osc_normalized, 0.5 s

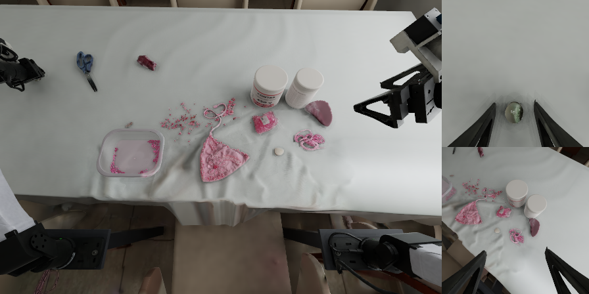R 305 -321 260, 49 38 -78, 60 -80 -1, 88. L 603 713 20, 61 31 -73, 46 -89 1, 57. Camera 80 -21 554, 37 1 -93, 0 -100 -1

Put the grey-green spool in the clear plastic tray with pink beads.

[0.000, 0.000, 0.000, 0.000, 0.000, 0.000, -0.93, 0.001, -0.002, -0.003, 0.000, 0.000, 0.000, -0.25]
